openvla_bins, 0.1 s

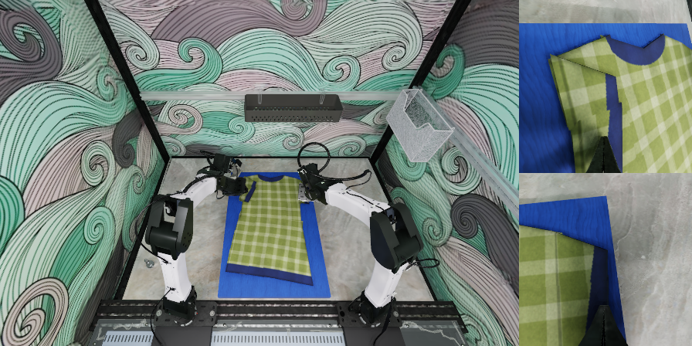R 209 84 957, 7 9 99, 99 8 -8, 0. L -58 73 961, 57 24 78, 82 -10 -57, 0. Camera 899, 0 -65 -76

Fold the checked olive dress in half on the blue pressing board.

129 124 123 128 128 128 61 128 126 128 130 129 127 0
